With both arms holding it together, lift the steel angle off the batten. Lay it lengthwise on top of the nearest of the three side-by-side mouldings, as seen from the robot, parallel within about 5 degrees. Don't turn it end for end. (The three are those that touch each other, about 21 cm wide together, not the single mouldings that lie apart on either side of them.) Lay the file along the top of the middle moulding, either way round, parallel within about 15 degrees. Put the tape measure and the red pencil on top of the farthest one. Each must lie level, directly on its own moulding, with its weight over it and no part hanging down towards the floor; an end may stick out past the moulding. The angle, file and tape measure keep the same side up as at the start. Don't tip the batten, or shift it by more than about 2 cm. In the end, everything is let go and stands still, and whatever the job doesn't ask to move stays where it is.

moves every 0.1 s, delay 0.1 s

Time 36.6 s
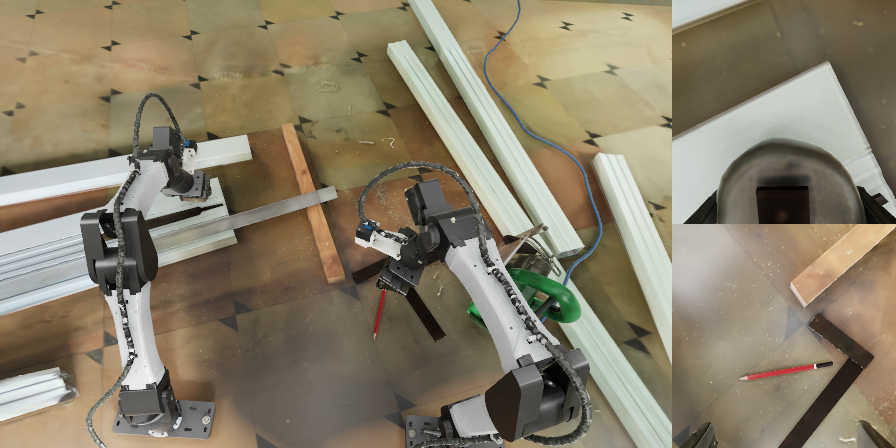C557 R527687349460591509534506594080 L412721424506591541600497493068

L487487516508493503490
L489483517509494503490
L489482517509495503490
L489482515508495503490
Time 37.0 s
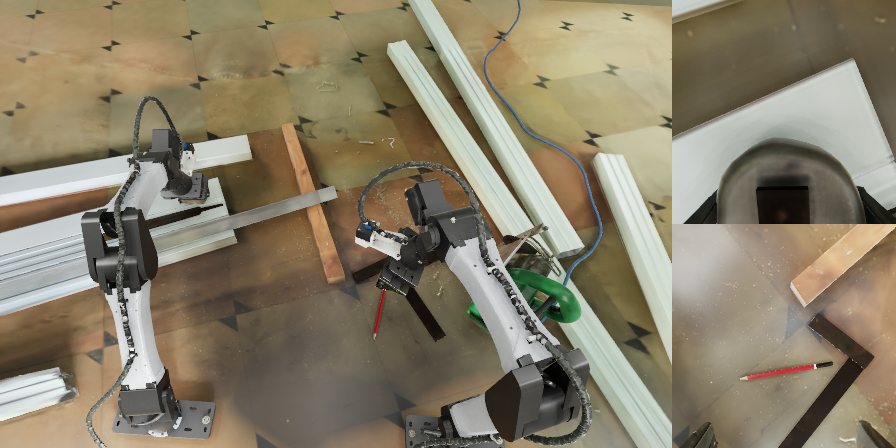C557 R527687349460591509534506594080 L410723425505591540600496497068

L489483514507495503490
L491484513507496503490
L493485511506497503490
L496491506504498502490
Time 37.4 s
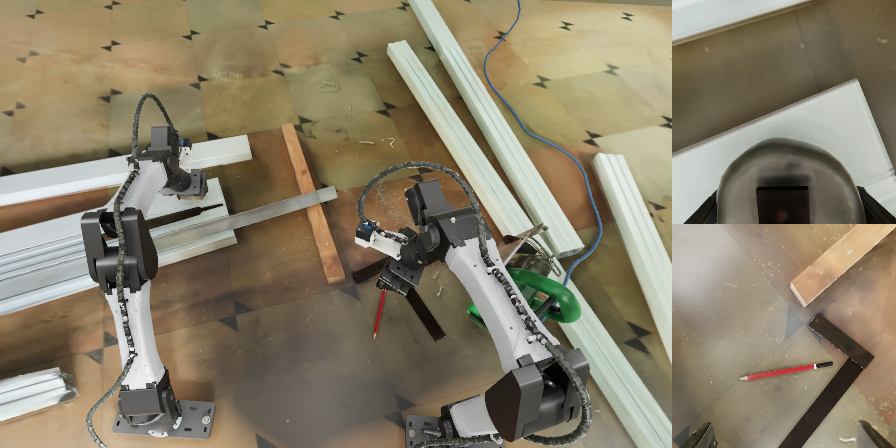C557 R527687349460591509534506594080 L409720427502590544600498499068

L498494502
L499495501
L500496500
L501496500
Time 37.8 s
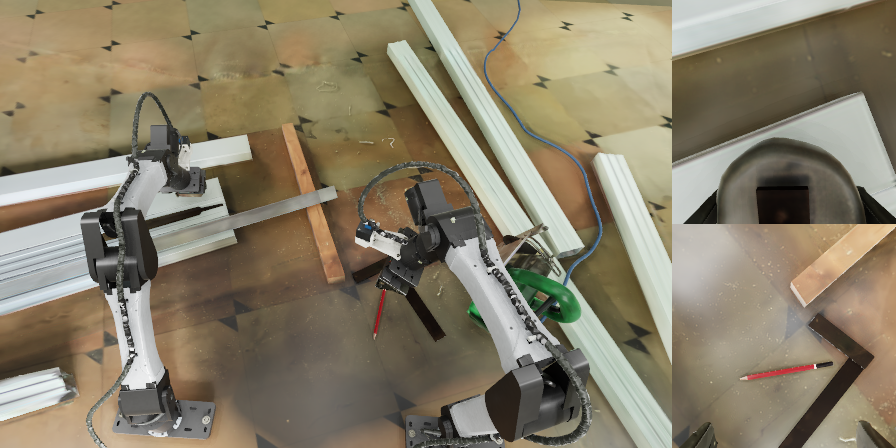C557 R527687349460591509534506594080 L408719428500589546600499501068

L501496500
L500496500
L500496500
L500496500
L501496500
L501497499
L501497499
L500498499
L500498499
L500498499
L501498499
L501498499
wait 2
L500502499
L500503499
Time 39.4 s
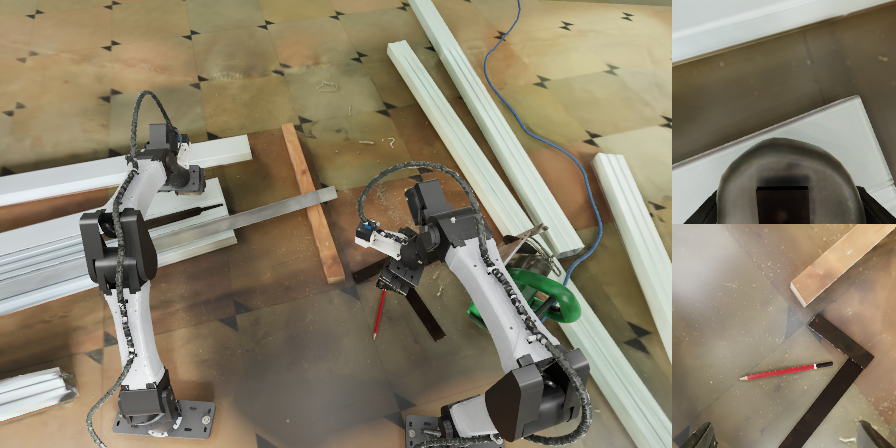C557 R527687349460591509534506594080 L408718429500588547600499501068

L500502499
R509497500499503500500 L501508499
R519494500499506500500 L501513499
R541485500500514500500 L501521499
R559477499501521500500 L500528499
R570471496502525501500 L500525501
R572471493502526500500 L499521503
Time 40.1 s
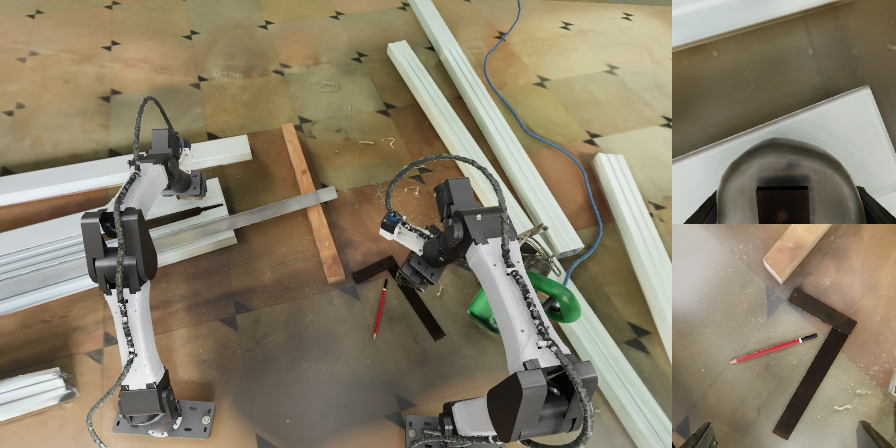C557 R542684351462591515551507586080 L408723427500589546600499501068

R556480491500520500500 L499514505
R538489490498514501500 L500513504
R517495491498506501500 L500513502499501500523
R505496493 L500513500499501499523
